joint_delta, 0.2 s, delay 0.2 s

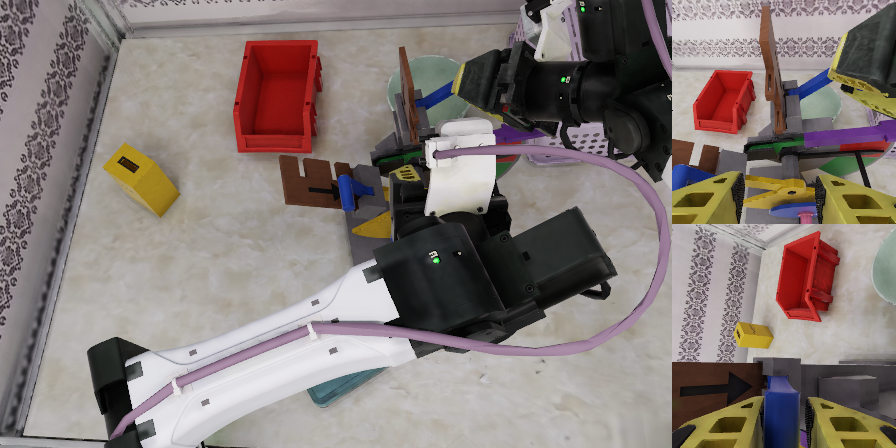R joints 23 99 92 -30 -34 44, 408 -31 282, 40 77 -50, 14 -59 -79, 19. L joints -68 105 109 -72 -62 -58, 287 7 315, 88 19 -43, 15 -98 -12, 36. Camera -2 15 853, 40 14 -91, 6 -99 -13

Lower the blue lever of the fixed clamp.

R476470447505475474506 L545495528625473592501
